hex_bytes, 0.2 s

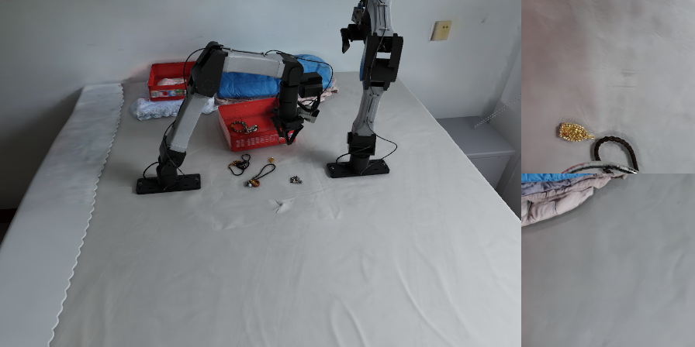R 330 555 1380, -8 88 46, 99 2 12, 92. L 81 755 1138, -2 100 -1, 47 0 -88, 48. Camera 856, 0 62 78, 100 0 0

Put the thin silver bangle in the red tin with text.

8008008008008008000007CC6F378C80685982988E
